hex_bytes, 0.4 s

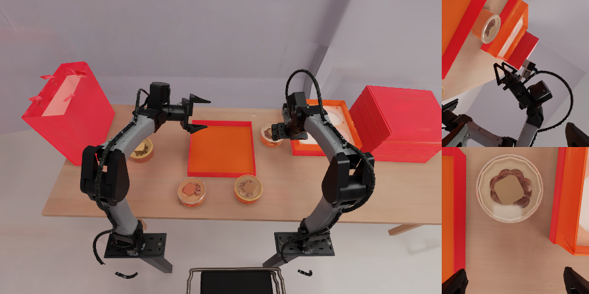R 284 761 571, -2 94 35, 100 0 7, 92. L -38 645 581, 93 29 22, 12 -83 55, 92. Camera 909, 2 83 56, 100 -3 0

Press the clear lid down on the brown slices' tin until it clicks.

7EF800764800809801000800800800800800800008
